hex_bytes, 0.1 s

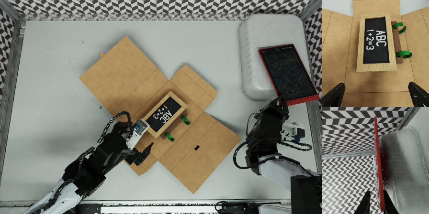R 405 741 217, 61 18 77, -13 98 -13, 17. L -62 763 100, 51 68 53, 71 1 -70, 91. Camera 851, 1 97 25, 100 -1 0

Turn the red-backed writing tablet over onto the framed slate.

7FC7E8800800800800DAC800800800800800800000
